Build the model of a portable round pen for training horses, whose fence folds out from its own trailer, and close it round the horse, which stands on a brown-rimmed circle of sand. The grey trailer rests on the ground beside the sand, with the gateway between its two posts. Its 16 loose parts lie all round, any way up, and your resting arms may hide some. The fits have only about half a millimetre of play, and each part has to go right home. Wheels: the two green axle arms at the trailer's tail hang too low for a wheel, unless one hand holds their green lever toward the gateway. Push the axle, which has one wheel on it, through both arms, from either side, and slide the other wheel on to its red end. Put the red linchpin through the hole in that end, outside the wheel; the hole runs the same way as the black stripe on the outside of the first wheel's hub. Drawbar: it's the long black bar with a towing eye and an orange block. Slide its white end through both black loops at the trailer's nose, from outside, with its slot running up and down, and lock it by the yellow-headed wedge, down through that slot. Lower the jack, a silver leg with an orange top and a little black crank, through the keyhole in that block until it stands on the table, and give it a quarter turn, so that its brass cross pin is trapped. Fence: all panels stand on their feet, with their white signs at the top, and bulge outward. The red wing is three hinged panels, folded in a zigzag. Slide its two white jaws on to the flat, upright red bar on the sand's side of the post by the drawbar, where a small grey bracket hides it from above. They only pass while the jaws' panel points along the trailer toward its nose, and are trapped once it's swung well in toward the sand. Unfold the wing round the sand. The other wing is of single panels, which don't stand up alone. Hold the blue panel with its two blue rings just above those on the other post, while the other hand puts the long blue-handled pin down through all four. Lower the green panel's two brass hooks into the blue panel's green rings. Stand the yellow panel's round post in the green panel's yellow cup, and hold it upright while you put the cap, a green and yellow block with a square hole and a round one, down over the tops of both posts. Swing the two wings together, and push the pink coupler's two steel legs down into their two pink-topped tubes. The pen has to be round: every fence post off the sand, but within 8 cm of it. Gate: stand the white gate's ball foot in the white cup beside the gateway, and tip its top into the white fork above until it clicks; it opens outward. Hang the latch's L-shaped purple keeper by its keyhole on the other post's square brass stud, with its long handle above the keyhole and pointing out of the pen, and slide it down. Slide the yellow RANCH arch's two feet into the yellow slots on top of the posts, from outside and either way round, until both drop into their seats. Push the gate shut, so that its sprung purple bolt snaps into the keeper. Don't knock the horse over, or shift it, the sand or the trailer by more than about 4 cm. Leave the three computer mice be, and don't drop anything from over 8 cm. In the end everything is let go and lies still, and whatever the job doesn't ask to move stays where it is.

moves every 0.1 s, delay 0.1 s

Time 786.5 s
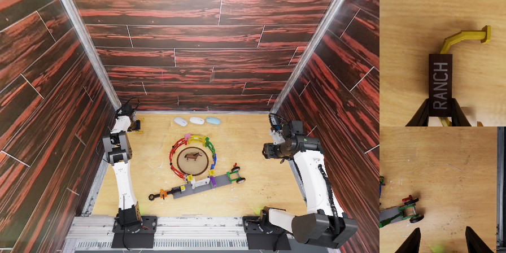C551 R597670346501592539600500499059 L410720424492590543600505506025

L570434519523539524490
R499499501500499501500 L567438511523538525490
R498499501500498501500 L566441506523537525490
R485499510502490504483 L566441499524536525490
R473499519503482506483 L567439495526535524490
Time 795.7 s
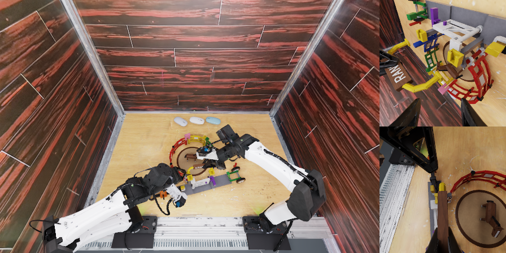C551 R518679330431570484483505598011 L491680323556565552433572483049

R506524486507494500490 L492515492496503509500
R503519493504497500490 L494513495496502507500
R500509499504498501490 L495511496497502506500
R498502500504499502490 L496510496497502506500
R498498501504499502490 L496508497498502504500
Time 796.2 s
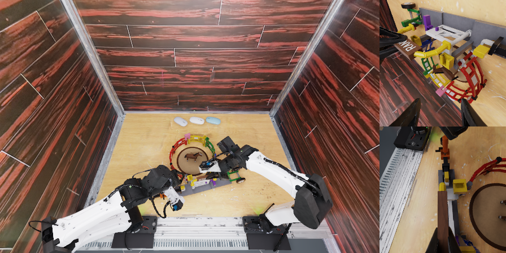C551 R521689323434573481477504597011 L490681321554568549429569484049

R498498500503499502490 L498505498499501503500
R499498499503499502490 L499504499
R499498499503499502490 L499503499
R500498499 L499502500
R499497500
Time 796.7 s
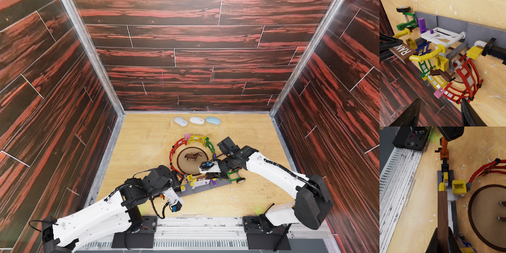C551 R521689323433572482477502597011 L489683320553570547427566484049

hold
hold
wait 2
R501500501
R501500503
R500500504
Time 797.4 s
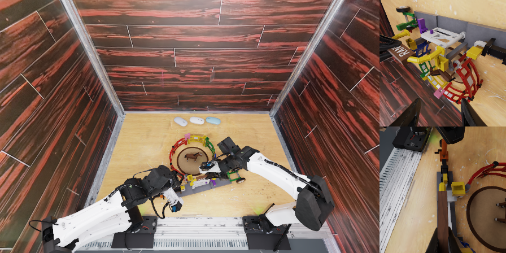C551 R521688323433572483476500597011 L489683320553570547427566484049

R500499505
R499499505
R498499505
R498499506
R497499507
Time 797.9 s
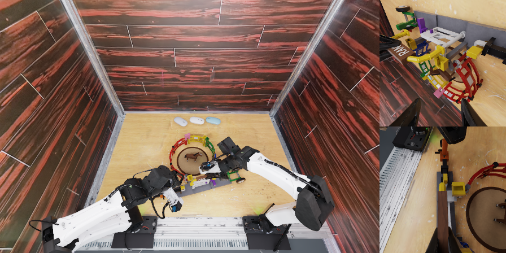C551 R521688323433572483475499597011 L489683320553570548427566484049

R497498508499500500490
R497498509
R498498508
R499499506
R499499505
R499499504
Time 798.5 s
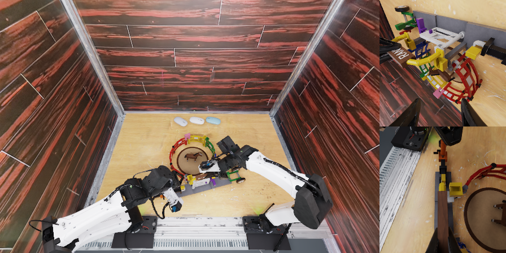C551 R520688325433572483475499597011 L489683320553570548426566484049

R499499503
hold
hold
hold
hold
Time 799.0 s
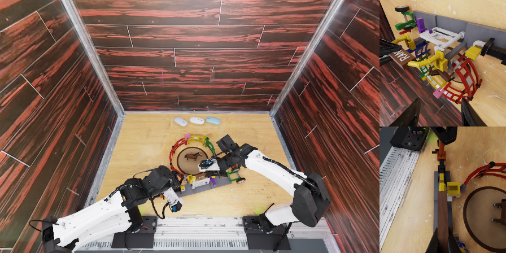C551 R520688326433572483475500597011 L489683320553570548426566484049

R498499499
R498498499
R498499500
R499499500
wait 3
R500499500500499501490
hold
R500499501
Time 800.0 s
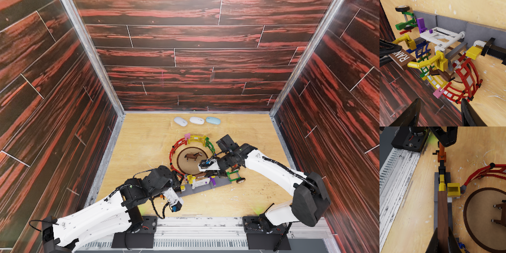C551 R520687326433572482475500597011 L489683320553570548427566484049

R500500502
R500501502
hold
R500500501
hold
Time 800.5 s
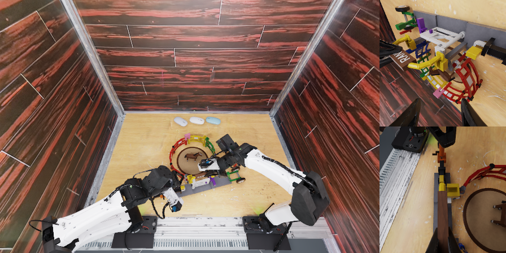C551 R519688326432571482475500597011 L489683320553570548427566484049

R500500502
hold
R500501502
hold
R500500502
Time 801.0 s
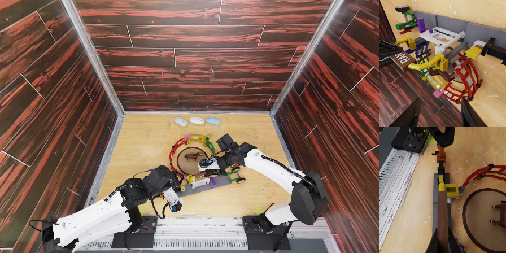C551 R519688327432571482474500597011 L489683320553570548427566484049

R500499502501500500490
R500499502
R500499503
R499499504
R499499505
R499499505
R498499506
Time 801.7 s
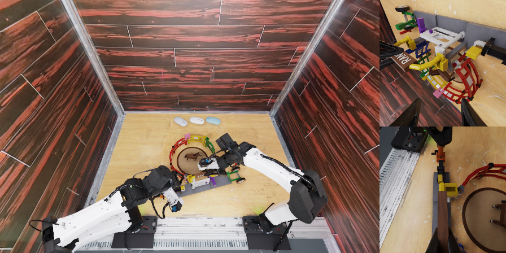C551 R519688327433572481474501597011 L489683320553570548427566484049

R498499506
R498499506
R498499506
R498499505
R498499505
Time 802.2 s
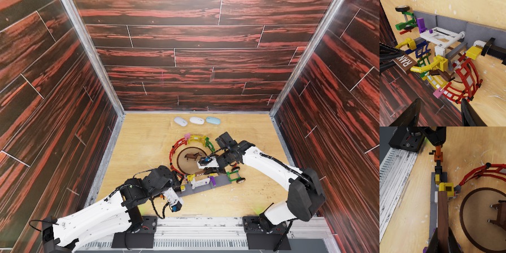C551 R519688329433572482474501597011 L489683320553570548427566484049

R498499505
R498499505
R499499504
R499499504
R499499503
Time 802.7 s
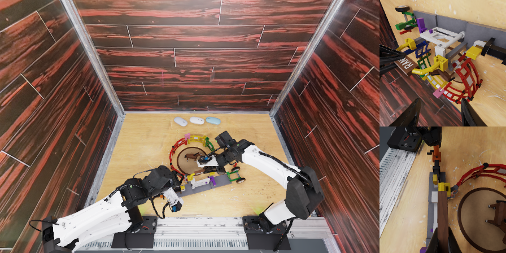C551 R519688330433572482475500597011 L489683320553570548427566484049

R499499503
R499499502
R499499502
R499499502
R499499501
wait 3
R499499501501501501490
R499499502
R499499502
R499500502
R499501502
R499501502
R499502502
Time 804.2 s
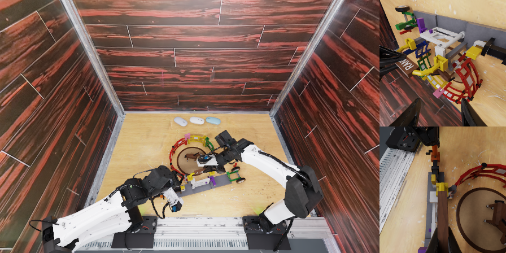C551 R518688331433572482475500597011 L489683320553570548427566484049

R499503502
R498503501
R498504500
R499504500
R499505501
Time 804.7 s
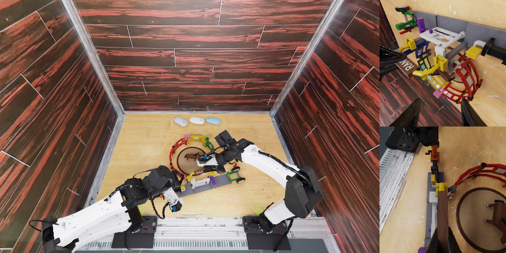C551 R518688331432572482475500597011 L489683320553570548427566484049

R499504501
R499504501
R499504501
R499504501
R499503501
R500500500500500500490
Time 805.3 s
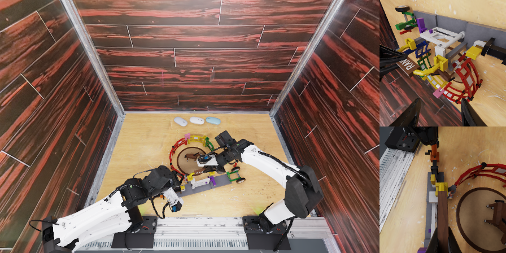C551 R518688331432571483475500597011 L489683320553570548427566484049

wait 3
R500500500500500500518
R500500500500500500518
R500500500500500500514
R502502497
R503502496498500498500
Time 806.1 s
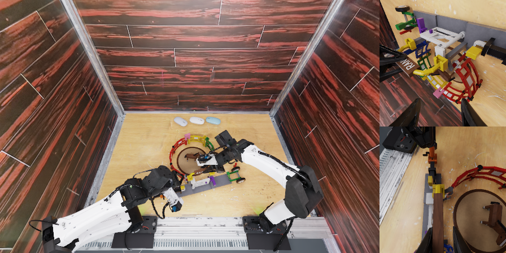C551 R517688333431571484475497597027 L489683320553570548427566484049

R503502496498500498500
R503502496498500498500
R503502496
R502502497
R502501498
hold
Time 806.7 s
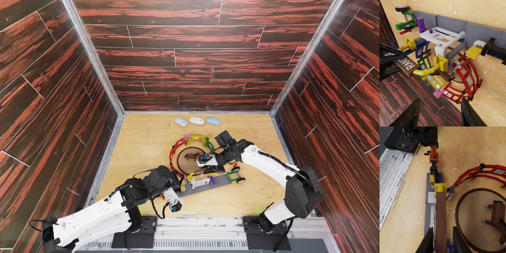C551 R518688332432571483475499597027 L489683320553570548427566484049

hold
hold
hold
R508496497498499499500 L493500506492488496511
R517491494497498497500 L485500512484476493510
